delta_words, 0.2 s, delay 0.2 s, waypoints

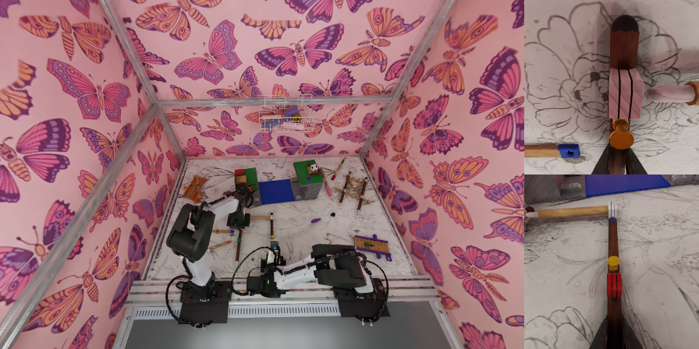R 35 869 271, 0 50 87, 100 4 -2, 12. L -113 868 380, 3 100 -3, 100 -3 -4, 12. Camera 886, -1 77 64, 100 1 0

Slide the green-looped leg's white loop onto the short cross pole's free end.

R left 1 up 12 tipleft 1 close 12 L left 1 up 5 near 2 ccw 1 close 12
